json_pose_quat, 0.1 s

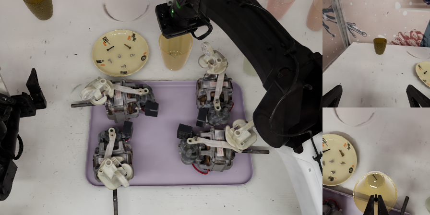R 497 -39 132, 37 12 -92, 32 -95 1, 4. L 368 321 128, 98 13 -17, 14 -99 0, 91. Camera -2 1 728, 44 -1 -90, -1 -100 0
{"right": {"position": [0.497, -0.039, 0.132], "rotation": [0.029, -0.968, -0.157, -0.195], "gripper": 0.004}, "left": {"position": [0.368, 0.321, 0.128], "rotation": [0.043, -0.761, -0.053, -0.645], "gripper": 0.091}}

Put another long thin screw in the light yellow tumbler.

{"right": {"position": [0.501, -0.037, 0.114], "rotation": [0.032, -0.969, -0.161, -0.186], "gripper": 0.000}}
